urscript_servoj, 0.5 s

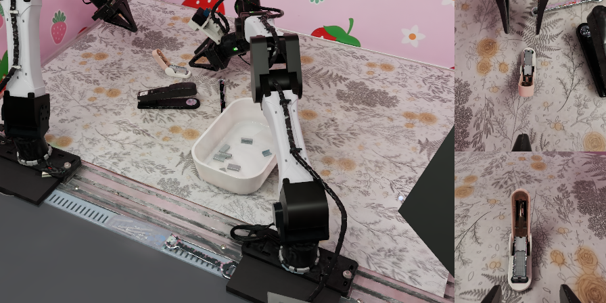R joints 34 164 148 -39 -54 -51, 446 151 55, -17 86 -48, 98 20 3, 48. L joints 16 118 96 -70 41 95, 399 309 130, 16 -64 -75, -97 -22 -2, 0. Camera -535 -444 795, 65 34 -69, 45 -89 -2
servoj([0.5889, 2.8658, 2.5884, -0.6860, -0.9439, -0.8946]) # right
rq_move(126) # right
servoj([0.2742, 2.0515, 1.6673, -1.2187, 0.7084, 1.6521]) # left
rq_move(255) # left

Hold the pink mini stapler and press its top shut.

servoj([0.5964, 2.8764, 2.5800, -0.7041, -0.9662, -0.9022]) # right
rq_move(129) # right
servoj([0.3358, 2.1042, 1.6584, -1.3040, 0.8840, 1.8162]) # left
